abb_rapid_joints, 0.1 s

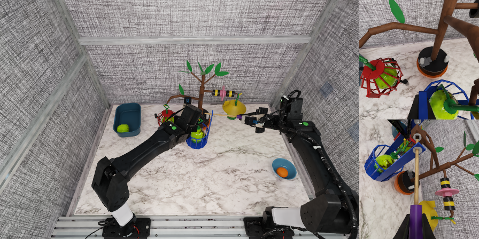R joints -3 78 77 -37 -47 -84, 364 -199 315, 57 70 -43, 67 -10 73, 16. L joints -43 97 88 -30 -29 -21, 402 38 267, 83 -12 -55, -14 -99 0, 4. Camera -123 70 887, 64 0 -77, 0 -100 -1
T_ROB_R: MoveAbsJ [-2.8,78.1,76.7,-37.3,-47.0,-84.3], vmax, fine, tool0;
T_ROB_R: g_MoveTo 15.5;
T_ROB_L: MoveAbsJ [-42.7,96.6,87.9,-29.9,-28.6,-21.1], vmax, fine, tool0;
T_ROB_L: g_MoveTo 3.8;

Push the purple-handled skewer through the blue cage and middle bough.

T_ROB_R: MoveAbsJ [-1.8,78.0,76.5,-36.5,-46.1,-83.4], vmax, fine, tool0;
T_ROB_R: g_MoveTo 0.0;
T_ROB_L: MoveAbsJ [-42.7,96.6,87.9,-29.8,-28.5,-21.1], vmax, fine, tool0;
T_ROB_L: g_MoveTo 0.0;
